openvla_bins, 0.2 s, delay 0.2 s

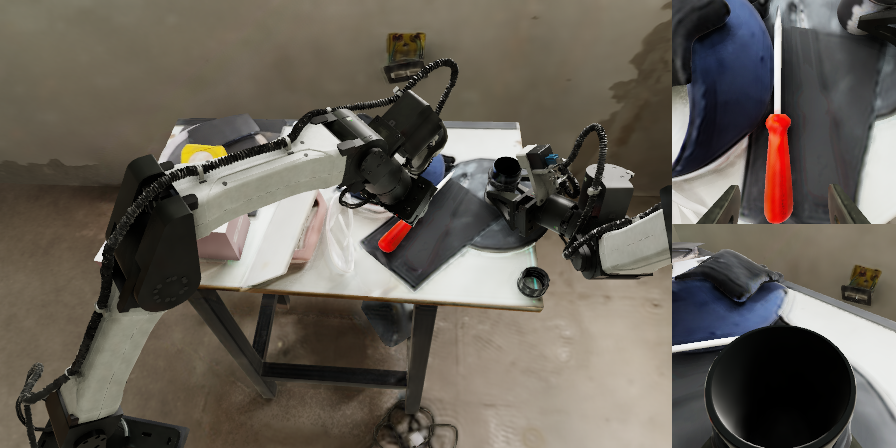R 298 -64 844, -57 -43 70, 79 -54 31, 49. L 116 -37 769, 39 22 90, 75 50 -44, 54. Camera 710, -9 -57 -82

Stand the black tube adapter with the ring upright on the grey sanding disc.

128 128 128 127 128 127 105 128 127 128 128 128 128 146
